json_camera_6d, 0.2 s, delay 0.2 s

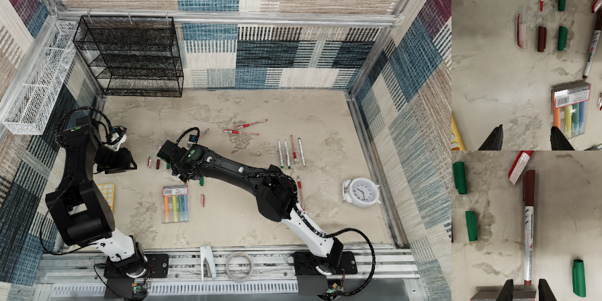R -139 70 1014, -16 12 98, 97 19 14, 23. L -332 58 947, 31 35 88, 95 -18 -26, 42. Camera 980, 1 -51 -86
{"right": {"position": [-0.139, 0.070, 1.014], "rotation": [0.167, -0.974, 0.150, 0.973, 0.188, 0.137], "gripper": 0.023}, "left": {"position": [-0.332, 0.058, 0.947], "rotation": [-0.072, -0.919, 0.388, 0.948, -0.183, -0.259], "gripper": 0.042}}

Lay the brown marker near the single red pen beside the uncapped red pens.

{"right": {"position": [-0.141, 0.073, 1.023], "rotation": [0.168, -0.977, 0.128, 0.977, 0.183, 0.113], "gripper": 0.024}, "left": {"position": [-0.329, 0.056, 0.946], "rotation": [-0.062, -0.927, 0.371, 0.941, -0.179, -0.289], "gripper": 0.042}}
